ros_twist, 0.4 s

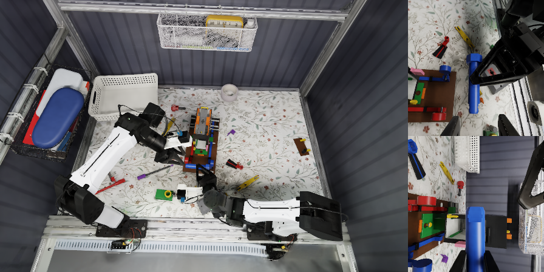R 200 -4 180, 89 42 -18, 19 2 98, 18. L 218 60 237, -20 -71 -67, -98 9 19, 39. Camera -100 -15 981, 48 -1 -88, 2 -100 2

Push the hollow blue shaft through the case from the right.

right_twist: {linear: {x: -0.001, y: 0.000, z: 0.000}, angular: {x: 0.01, y: 0.00, z: -0.01}}
right_gripper: {position: 0.000}
left_twist: {linear: {x: 0.000, y: 0.000, z: 0.000}, angular: {x: 0.00, y: 0.00, z: 0.00}}
left_gripper: {position: 0.038}
